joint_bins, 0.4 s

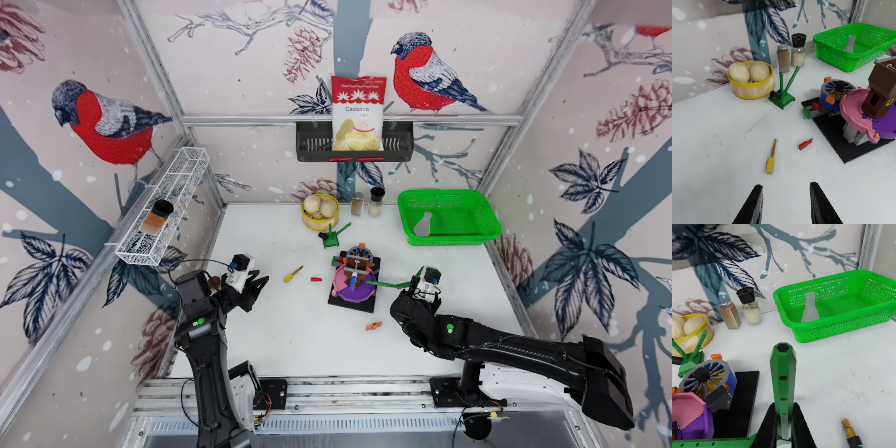R joints 62 61 34 -16 67 48, 251 -166 198, 95 -18 -26, -22 -97 -13, 10. L joints 27 43 38 -35 55 35, 250 276 228, 76 -53 -37, -58 -82 -1, 31. Camera -127 74 901, 65 -1 -76, -1 -100 1

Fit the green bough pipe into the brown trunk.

129 133 132 126 128 130 0 128 128 128 128 128 128 84
